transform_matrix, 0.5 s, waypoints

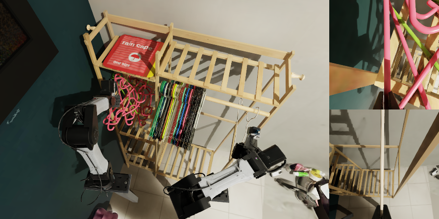R 182 -363 159, 70 -9 -71, -19 -98 -7, 4. L 428 303 61, 55 23 -80, 11 -97 -20, 8. Camera -121 -35 921, 51 3 -86, 8 -100 1
right matrix: 0.688 -0.190 0.700 0.182 -0.181 -0.979 -0.089 -0.363 0.702 -0.066 -0.709 0.159; gripper: 0.004
left matrix: 0.825 0.114 0.554 0.428 -0.020 -0.973 0.229 0.303 0.565 -0.199 -0.800 0.061; gripper: 0.008

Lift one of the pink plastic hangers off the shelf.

right matrix: 0.668 -0.261 0.697 0.190 -0.188 -0.965 -0.182 -0.378 0.720 -0.010 -0.694 0.149; gripper: 0.000
left matrix: 0.816 0.112 0.567 0.426 -0.021 -0.975 0.223 0.301 0.578 -0.194 -0.793 0.072; gripper: 0.000
